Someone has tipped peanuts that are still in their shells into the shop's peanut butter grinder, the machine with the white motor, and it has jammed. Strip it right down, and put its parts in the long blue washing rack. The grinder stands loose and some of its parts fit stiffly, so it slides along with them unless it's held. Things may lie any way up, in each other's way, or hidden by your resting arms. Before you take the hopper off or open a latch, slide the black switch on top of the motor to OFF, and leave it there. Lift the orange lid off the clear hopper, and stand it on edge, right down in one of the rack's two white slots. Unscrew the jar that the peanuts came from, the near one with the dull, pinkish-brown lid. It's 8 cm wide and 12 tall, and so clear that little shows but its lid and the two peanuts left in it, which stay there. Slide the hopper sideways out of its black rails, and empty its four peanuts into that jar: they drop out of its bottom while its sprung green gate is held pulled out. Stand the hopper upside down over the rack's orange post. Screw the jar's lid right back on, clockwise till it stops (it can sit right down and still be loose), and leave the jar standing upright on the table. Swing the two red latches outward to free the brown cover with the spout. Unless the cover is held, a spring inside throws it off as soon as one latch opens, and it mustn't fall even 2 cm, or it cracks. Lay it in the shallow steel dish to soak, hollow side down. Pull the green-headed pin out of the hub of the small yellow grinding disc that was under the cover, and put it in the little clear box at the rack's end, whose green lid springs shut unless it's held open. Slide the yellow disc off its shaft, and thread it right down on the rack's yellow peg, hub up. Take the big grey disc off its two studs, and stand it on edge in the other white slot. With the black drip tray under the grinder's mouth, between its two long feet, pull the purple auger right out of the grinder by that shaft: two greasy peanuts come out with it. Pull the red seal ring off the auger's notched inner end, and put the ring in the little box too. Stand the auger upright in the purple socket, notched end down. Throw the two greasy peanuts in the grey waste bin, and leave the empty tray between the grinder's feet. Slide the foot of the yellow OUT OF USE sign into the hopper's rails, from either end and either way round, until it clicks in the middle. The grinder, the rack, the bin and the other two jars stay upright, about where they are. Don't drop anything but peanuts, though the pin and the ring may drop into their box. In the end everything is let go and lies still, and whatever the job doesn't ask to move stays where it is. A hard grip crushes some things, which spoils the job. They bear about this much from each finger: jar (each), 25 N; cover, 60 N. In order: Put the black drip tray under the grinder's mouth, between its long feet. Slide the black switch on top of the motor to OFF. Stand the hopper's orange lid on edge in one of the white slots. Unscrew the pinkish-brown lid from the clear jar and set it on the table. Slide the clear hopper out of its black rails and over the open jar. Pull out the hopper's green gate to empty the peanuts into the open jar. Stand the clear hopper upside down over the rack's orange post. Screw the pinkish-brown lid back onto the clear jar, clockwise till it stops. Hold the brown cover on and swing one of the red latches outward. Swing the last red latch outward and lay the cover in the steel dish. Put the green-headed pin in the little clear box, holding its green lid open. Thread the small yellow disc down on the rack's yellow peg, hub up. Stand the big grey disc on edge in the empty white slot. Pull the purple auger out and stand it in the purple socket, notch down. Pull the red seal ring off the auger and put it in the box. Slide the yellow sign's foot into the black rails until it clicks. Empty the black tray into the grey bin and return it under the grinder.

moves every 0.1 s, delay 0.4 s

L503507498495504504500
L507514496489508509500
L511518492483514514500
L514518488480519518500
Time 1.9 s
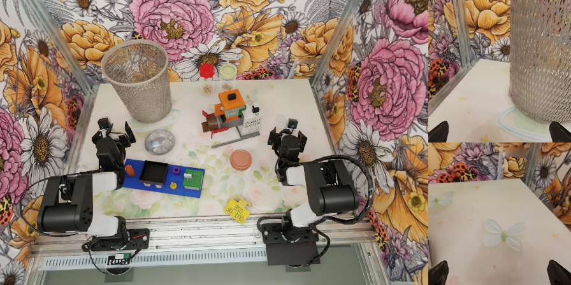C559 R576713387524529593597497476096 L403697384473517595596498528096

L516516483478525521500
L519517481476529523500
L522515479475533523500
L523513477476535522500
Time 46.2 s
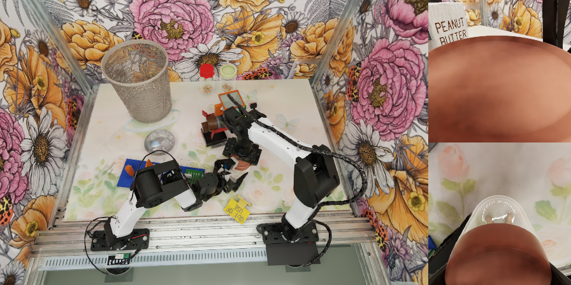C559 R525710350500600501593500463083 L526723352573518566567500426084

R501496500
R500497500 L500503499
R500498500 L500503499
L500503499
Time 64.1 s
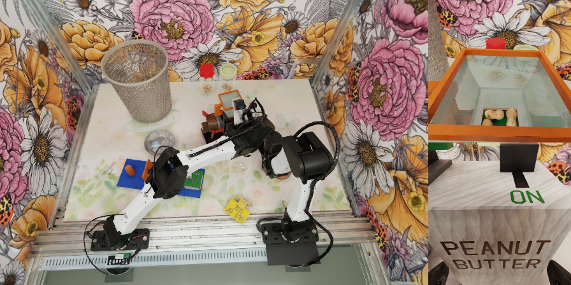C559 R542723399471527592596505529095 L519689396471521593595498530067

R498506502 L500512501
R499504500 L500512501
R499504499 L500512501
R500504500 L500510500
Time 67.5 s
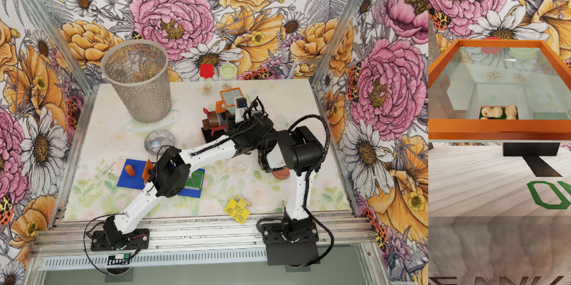C559 R541726405474527593597505525085 L520691400472520594596503528050

R495505491498495499490 L479503537500498497490
R495505491498495499490 L481503532500498497490
R495504492498496500490 L486501522
R496502494499497501490 L490499511
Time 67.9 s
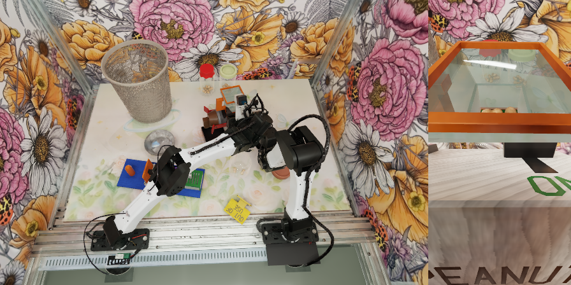C559 R541725406476526593597504524085 L519691403472520594596502528050

R496501496499497501490 L491499506
R496501496499497501490 L492499503500497501490
R496501496 L492499502500497501490
R496501496 L493499502500497501490
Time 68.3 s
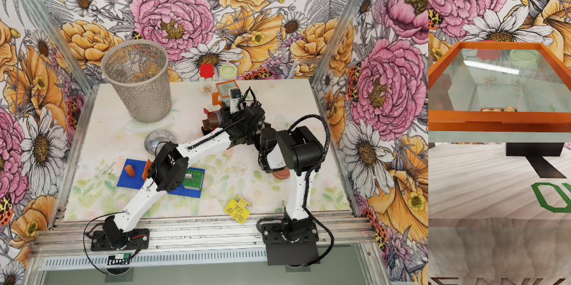C559 R541726405475527593597503526085 L516692411474522594596499527050

R496501496 L493498502
R496501496 L493499501
R496501497 L495499500
R496501497 L501498496
R497501497 L513494491502503498490
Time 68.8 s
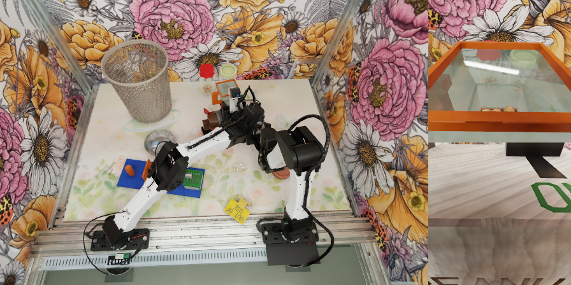C559 R541726405474527593597503526085 L516692412473522594596499528050

R497501497 L517495491502505497490
R497501497 L516495492502505497490
R497501498 L512495494501504497490
R497501498 L508496497500503498490
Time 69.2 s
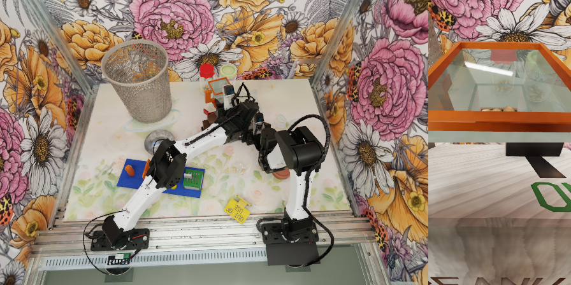C559 R541726404474527593596503526085 L509693415466522591594503534050

R497501498 L508496497500504498490
R497501498 L508496498500503498490
R497501498 L507496498500503498490
R497501498 L507496498500503498490
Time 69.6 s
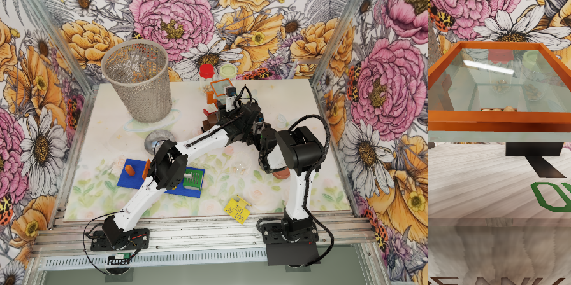C559 R541726404473527592596503527085 L511693413467521592594502534050

R497501498499499501514 L505488498500502499490
R497501498499499501512 L502480499499501501490
R497500498499499501509 L501462493504498499490
R500494505 L496445489510493497490
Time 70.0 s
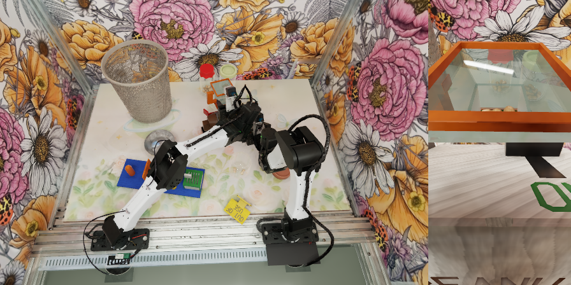C559 R541726404473527592596503527085 L511693413467520592594502534050

R504490498 L488446474511494497490
R507487491501503500500 L484445458511496496490
R510487480500502499500 L483450442509502495490
R512488473499502498500 L487452436510506491490
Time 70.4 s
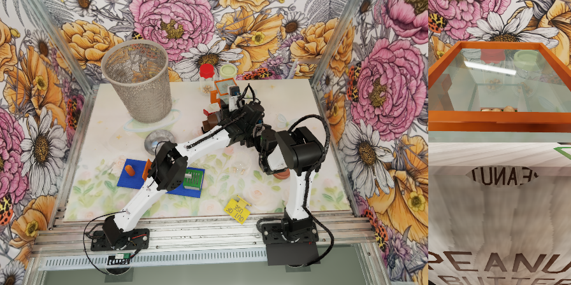C559 R540728402471529591595504530096 L515690411471521593596501529050

R517493470496497493491 L491465432509511491490
R522496471494493487491 L495478432507515492490
R528495473492490482482 L501490433506520493490
R531496473490487479482 L507496435505524494490
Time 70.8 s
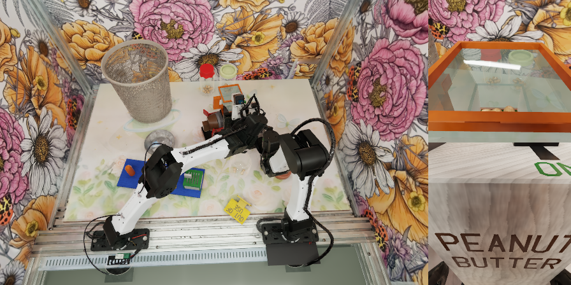C559 R541726398471531591595504529096 L517684395479519596598503521050

R527498469487485479482 L513499445505525493490
R523501465485484479482 L518500453504525492490
R518500463484483481482 L518503469504520492490
R515496463485482482482 L515506480503516492490
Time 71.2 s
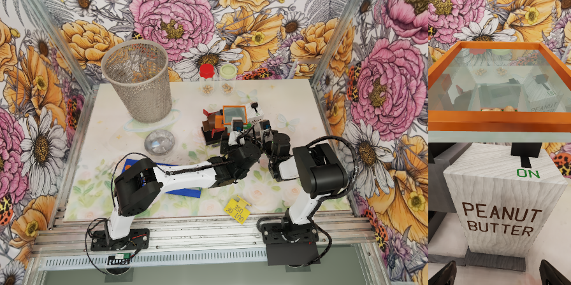C559 R547721389467537587593497537076 L519683368502517598600502498050

R513494461485482483485 L507507494503508493490
R511493457484481484491 L501509504503501493490
R507492452483480485500 L497511510502497495490
R505490449483480485500 L496515511501496497490
